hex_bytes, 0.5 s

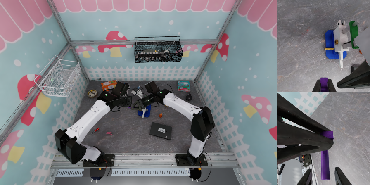R -34 664 408, -84 52 -14, 29 66 70, 35. L -70 643 439, 29 82 50, 95 -19 -23, 10. Camera 876, 0 78 63, 100 0 0

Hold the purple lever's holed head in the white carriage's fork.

7FC7FC7FD8127F780AFFF8058027FF800800800FFF
